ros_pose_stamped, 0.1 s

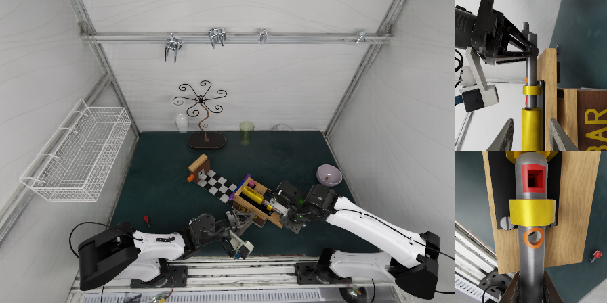R 154 -170 169, 25 -2 -97, 77 -61 21, 22. L 149 -30 174, 36 -93 -9, -10 6 -99, 37. Camera -135 66 887, 64 -2 -76, -2 -100 1
right_pose: {position: {x: 0.1541, y: -0.1699, z: 0.1694}, orientation: {x: 0.890, y: 0.438, z: 0.110, w: 0.063}}
right_gripper: {position: 0.0220}
left_pose: {position: {x: 0.1491, y: -0.0297, z: 0.1744}, orientation: {x: -0.162, y: 0.721, z: -0.667, w: 0.097}}
left_gripper: {position: 0.0369}

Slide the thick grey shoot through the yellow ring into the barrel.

right_pose: {position: {x: 0.1571, y: -0.1659, z: 0.1674}, orientation: {x: 0.890, y: 0.439, z: 0.107, w: 0.061}}
right_gripper: {position: 0.0000}
left_pose: {position: {x: 0.1490, y: -0.0296, z: 0.1744}, orientation: {x: -0.162, y: 0.721, z: -0.667, w: 0.097}}
left_gripper: {position: 0.0372}
